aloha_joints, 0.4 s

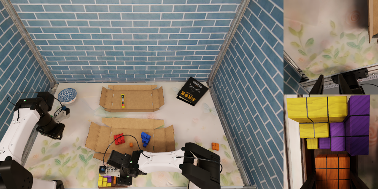R joints 73 95 53 -28 -6 -16, 86 36 32, -1 36 -93, 100 0 -1, 53. L joints 5 82 77 -85 0 25, 232 326 169, 0 1 -100, -34 -94 0, 25. Camera -119 -62 895, 64 -1 -77, -1 -100 0
[0.085, 1.432, 1.342, -1.480, -0.005, 0.433, 0.28, 1.272, 1.666, 0.933, -0.489, -0.105, -0.282, 0.58]

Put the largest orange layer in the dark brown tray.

[0.085, 1.432, 1.342, -1.480, -0.005, 0.433, 0.27, 1.253, 1.689, 0.986, -0.482, -0.115, -0.307, 0.51]
